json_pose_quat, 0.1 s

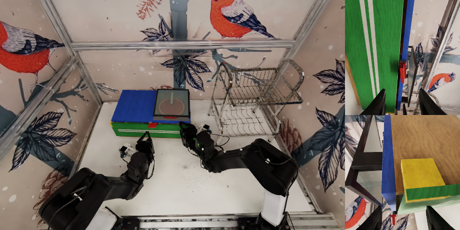R 413 14 142, 86 49 -14, -12 -7 -99, 58. L 349 180 159, 99 -6 -9, 9 8 99, 46. Camera -48 61 797, 64 0 -77, -1 -100 -1
{"right": {"position": [0.413, 0.014, 0.142], "rotation": [0.567, -0.653, 0.379, -0.330], "gripper": 0.058}, "left": {"position": [0.349, 0.180, 0.159], "rotation": [0.510, 0.514, 0.528, 0.444], "gripper": 0.046}}

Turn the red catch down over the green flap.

{"right": {"position": [0.419, 0.014, 0.150], "rotation": [0.578, -0.640, 0.378, -0.336]}, "left": {"position": [0.357, 0.180, 0.160], "rotation": [0.511, 0.513, 0.528, 0.444]}}
